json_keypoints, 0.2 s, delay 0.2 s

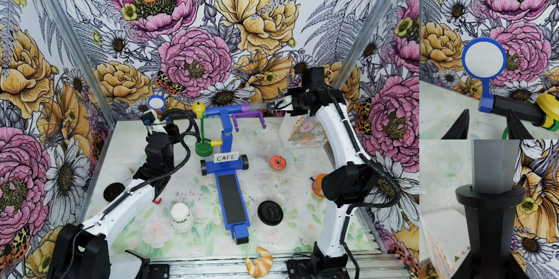R 545 -262 295, 73 8 -68, 67 15 73, 32. L 424 215 322, 99 10 -1, 10 -93 35, 44. Camera -109 72 860, 64 -2 -77, -3 -100 0
{"right": {"points": [458.0, -271.9, 377.0, 527.8, -266.0, 276.2, 562.4, -258.3, 313.9]}, "left": {"points": [305.0, 202.3, 323.2, 427.6, 185.0, 333.1, 421.1, 244.8, 310.8]}}

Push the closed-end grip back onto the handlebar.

{"right": {"points": [456.6, -260.8, 373.1, 527.5, -240.3, 276.5, 554.1, -236.7, 304.6]}, "left": {"points": [305.0, 202.4, 323.5, 427.6, 185.2, 333.2, 421.0, 244.8, 310.9]}}
